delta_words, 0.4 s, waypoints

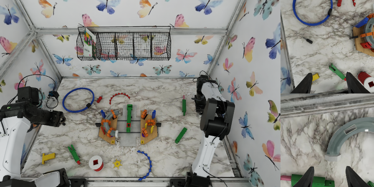R 375 810 530, 24 97 2, -10 5 -99, 58. L -394 650 372, 7 91 42, 98 0 -18, 60. Camera 883, 0 78 63, 100 0 0

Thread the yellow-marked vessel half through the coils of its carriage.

R down 11 near 4 tipnear 1 tipleft 1 open 1 L right 0 tipaway 0 open 1
